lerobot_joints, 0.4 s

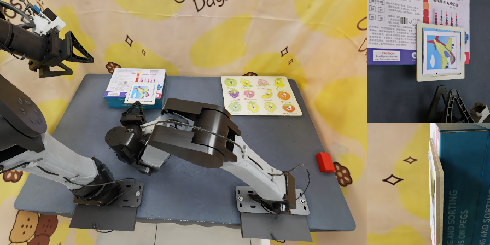R joints 76 138 69 65 74 94, 272 186 85, 100 3 -2, -2 0 -100, 41. L joints 34 87 92 -87 35 26, 282 314 258, 42 -42 -81, 0 -89 46, 91. Camera -88 3 558, 54 4 -84, 5 -100 -1
{"right_j1.pos": 76.1, "right_j2.pos": 137.8, "right_j3.pos": 68.9, "right_j4.pos": 64.8, "right_j5.pos": 74.2, "right_j6.pos": 94.3, "right_grip.pos": 45, "left_j1.pos": 34.3, "left_j2.pos": 87.4, "left_j3.pos": 92.0, "left_j4.pos": -87.0, "left_j5.pos": 35.5, "left_j6.pos": 25.6, "left_grip.pos": 99}

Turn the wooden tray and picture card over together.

{"right_j1.pos": 76.3, "right_j2.pos": 138.3, "right_j3.pos": 69.5, "right_j4.pos": 62.8, "right_j5.pos": 74.4, "right_j6.pos": 94.5, "right_grip.pos": 43, "left_j1.pos": 34.4, "left_j2.pos": 87.6, "left_j3.pos": 92.0, "left_j4.pos": -87.0, "left_j5.pos": 35.6, "left_j6.pos": 25.4, "left_grip.pos": 100}
